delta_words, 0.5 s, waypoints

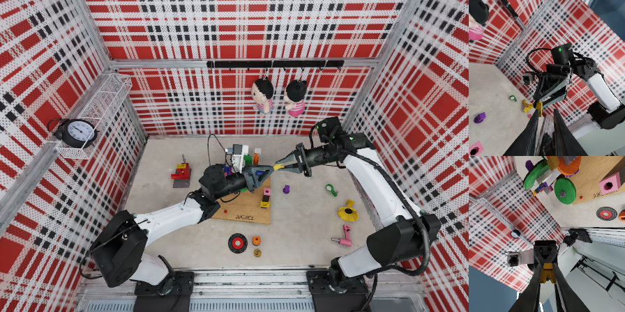R 149 548 414, -89 46 4, 33 69 -64, 19. L 108 539 396, 93 -14 35, 15 -70 -70, 24. Camera 880, 0 77 64, 100 0 0

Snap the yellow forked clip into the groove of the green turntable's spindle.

R down 1 away 1 tipaway 0 close 19 L right 12 down 11 away 9 tipnear 1 ccw 1 tipleft 2 open 1
